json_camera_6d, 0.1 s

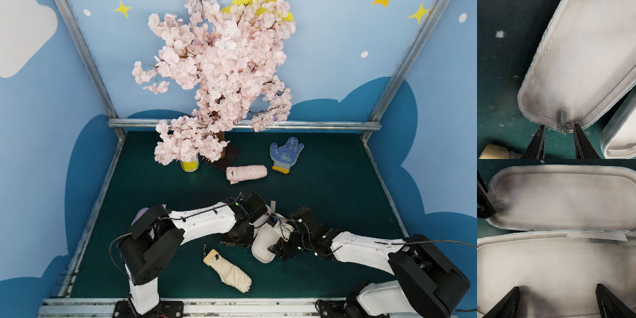R 131 282 899, -55 24 80, 53 -64 56, 79. L 1 281 879, 5 56 83, 99 8 -11, 28. Camera 891, 3 -63 -78
{"right": {"position": [0.131, 0.282, 0.899], "rotation": [-0.650, -0.727, -0.223, 0.528, -0.643, 0.555], "gripper": 0.079}, "left": {"position": [0.001, 0.281, 0.879], "rotation": [0.127, -0.827, 0.548, 0.990, 0.076, -0.114], "gripper": 0.028}}

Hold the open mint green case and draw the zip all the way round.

{"right": {"position": [0.146, 0.307, 0.904], "rotation": [-0.679, -0.719, -0.152, 0.537, -0.626, 0.565], "gripper": 0.080}, "left": {"position": [-0.005, 0.282, 0.879], "rotation": [0.267, -0.825, 0.498, 0.963, 0.240, -0.119], "gripper": 0.028}}
